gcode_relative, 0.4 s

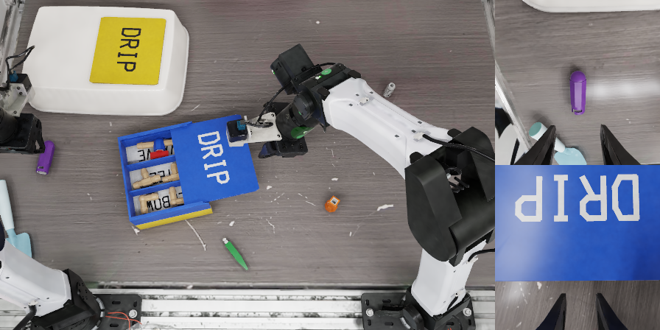R 303 -25 71, -9 49 -87, 97 22 3, 30. L 300 428 86, 0 0 -100, -6 -100 0, 48. Camera -8 -7 851, 33 1 -94, 0 -100 -2

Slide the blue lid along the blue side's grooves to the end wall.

T1 G91 G1 X-0.5 Y5.6 Z-0.1 A0.8 B0.2 C-0.4 S0.0
